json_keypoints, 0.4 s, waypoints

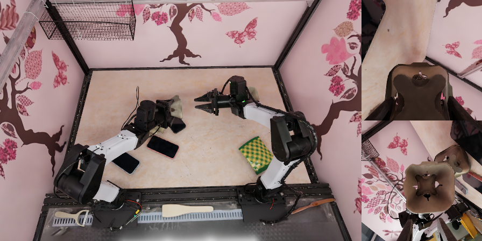R 369 -52 185, 9 97 -20, -54 -12 -84, 29. L 359 62 162, 68 -61 -40, 54 4 84, 66. Camera -126 47 917, 49 -2 -87, -4 -100 0
{"right": {"points": [357.4, -168.4, 209.2, 381.8, -48.5, 205.0, 355.7, -54.5, 164.3]}, "left": {"points": [277.5, 135.7, 210.5, 382.1, 64.1, 198.0, 336.1, 60.6, 125.9]}}

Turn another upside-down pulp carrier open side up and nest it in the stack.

{"right": {"points": [359.0, -163.0, 196.0, 379.5, -42.5, 199.0, 355.0, -46.7, 158.4]}, "left": {"points": [275.8, 134.0, 216.3, 376.9, 57.8, 210.1, 335.6, 52.3, 140.0]}}
